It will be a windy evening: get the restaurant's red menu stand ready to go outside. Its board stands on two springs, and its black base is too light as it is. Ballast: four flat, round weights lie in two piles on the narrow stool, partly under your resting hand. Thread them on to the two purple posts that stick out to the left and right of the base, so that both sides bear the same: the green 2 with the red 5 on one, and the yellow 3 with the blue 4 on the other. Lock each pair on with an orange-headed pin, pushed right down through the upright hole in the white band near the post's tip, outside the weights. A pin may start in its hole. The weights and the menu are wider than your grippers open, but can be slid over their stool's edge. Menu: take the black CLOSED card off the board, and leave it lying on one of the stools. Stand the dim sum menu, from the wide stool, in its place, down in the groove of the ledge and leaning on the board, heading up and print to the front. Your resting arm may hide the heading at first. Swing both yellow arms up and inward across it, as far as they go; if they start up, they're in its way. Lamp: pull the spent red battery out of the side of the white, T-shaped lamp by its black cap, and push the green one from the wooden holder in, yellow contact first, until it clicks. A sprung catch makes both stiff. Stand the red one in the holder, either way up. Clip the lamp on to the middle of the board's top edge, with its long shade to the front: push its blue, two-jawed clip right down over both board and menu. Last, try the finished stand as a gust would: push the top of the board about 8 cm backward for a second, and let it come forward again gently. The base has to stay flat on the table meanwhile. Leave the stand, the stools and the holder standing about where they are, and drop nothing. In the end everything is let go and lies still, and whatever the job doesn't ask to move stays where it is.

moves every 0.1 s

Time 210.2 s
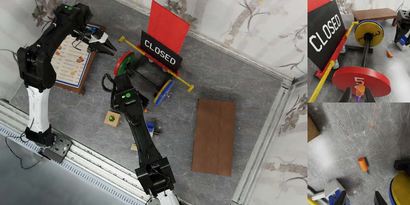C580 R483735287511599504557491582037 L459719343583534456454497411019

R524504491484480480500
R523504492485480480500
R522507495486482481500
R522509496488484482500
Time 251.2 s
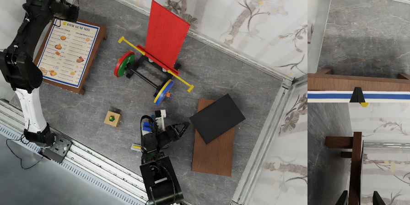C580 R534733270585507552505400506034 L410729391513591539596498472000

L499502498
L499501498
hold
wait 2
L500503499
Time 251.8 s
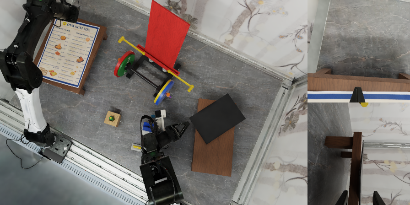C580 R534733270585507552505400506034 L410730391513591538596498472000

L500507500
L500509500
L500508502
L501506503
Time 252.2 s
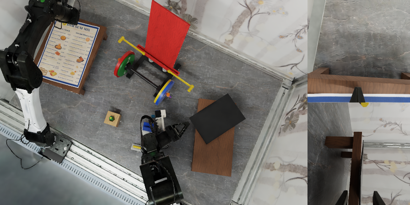C580 R534733270585507552505400506034 L410734390513592537596498472000

L501504503
L501505503
L500505501
L500505501
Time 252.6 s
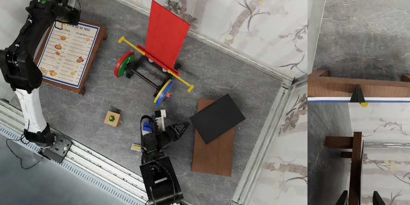C580 R534733270585507552505400506034 L410735390513592538596498472000

L500505501
L500505501
L500505500
L500505500
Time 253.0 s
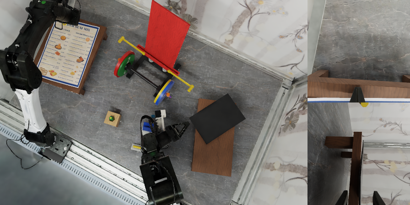C580 R534733270585507552505400506034 L410734390513591539596498472000

L500505500
L500505500
L500505500
L499505499
L499505499
L500505499
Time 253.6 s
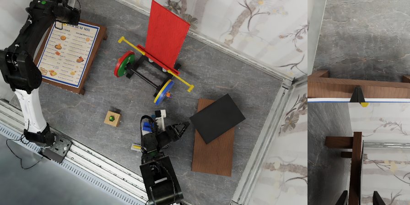C580 R534733270585507552505400506034 L410734391513591539596498472000

L500505499
L497504496
L494503492501500500500
L493503485
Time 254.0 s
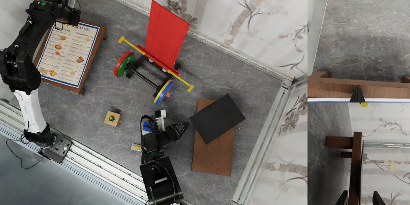C580 R534733270585507552505400506034 L410734391513590541596498472000

L492504479
L490503474496500501500
L488503468494500502500
L487504465493500502500
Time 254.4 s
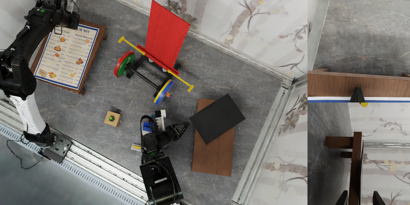C580 R534733270585507552505400506034 L410734387514588546596499472000

L486504464492500502500
L486504464492500502500
L485504464492500502500
L485505463492500502500
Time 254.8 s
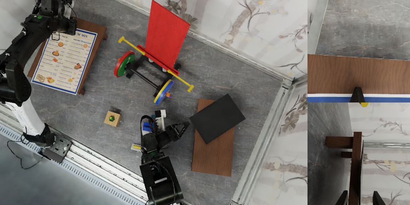C580 R534733270585507552505400506034 L407734381514588546596499472000

L485505463492500502500
L486505463492500502500
L486505462492501502500
L486505463492501502500
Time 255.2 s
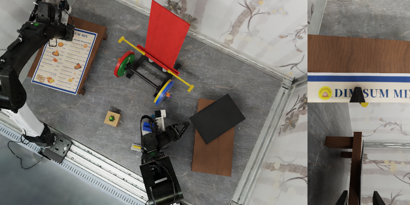C580 R534733270585507552505400506034 L405734374514588546596499472000

L486505463492501502500
L486505463491500502500
L487506462491500502500
L489505468492500502500
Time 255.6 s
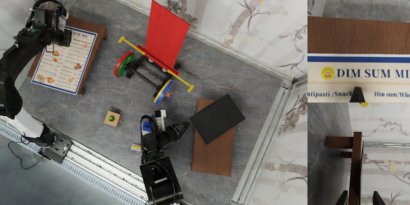C580 R534733270585507552505400506034 L403734368514588545596499473000

L491505474492501502500
L492506479491501502500
L493506479491501502500
L495499484491501502500
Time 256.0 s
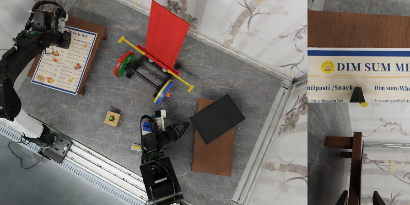C580 R534733270585507552505400506034 L402734366514588545596499472000

L498491489491501502500
L498479492492501502500
L500468498495501501500
L501471500
